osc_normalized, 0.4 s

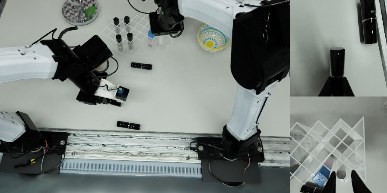R 384 -87 85, 36 7 -93, 18 -98 0, 27. L 140 93 39, -7 -29 -95, -96 28 -1, 19. Camera -118 -41 699, 38 1 -92, 4 -100 1

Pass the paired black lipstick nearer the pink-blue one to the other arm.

[-0.013, 0.010, 0.193, 0.032, -0.002, 0.016, 0.41, 0.312, -0.076, 0.136, -0.331, 0.052, 0.095, 0.88]
